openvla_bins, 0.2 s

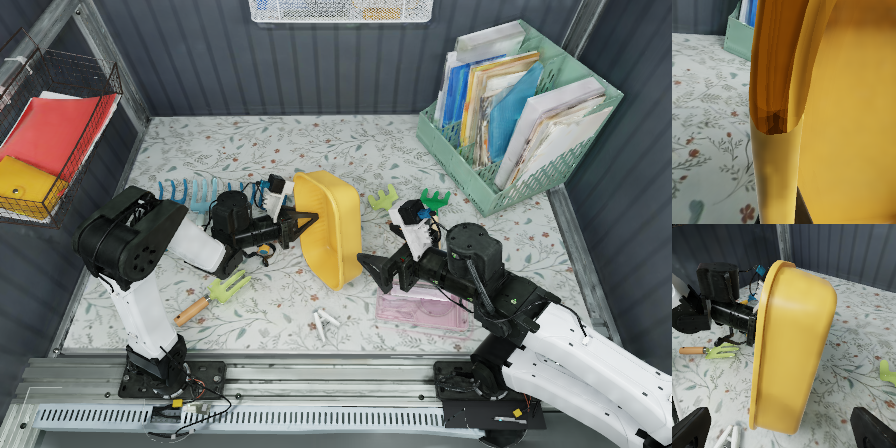R 79 35 730, -73 -31 61, 66 -55 51, 89. L -54 -15 910, 89 -25 38, 46 44 -77, 3. Camera 840, -3 -56 -83

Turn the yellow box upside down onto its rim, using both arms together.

128 128 128 128 128 128 255 128 124 123 133 130 126 0
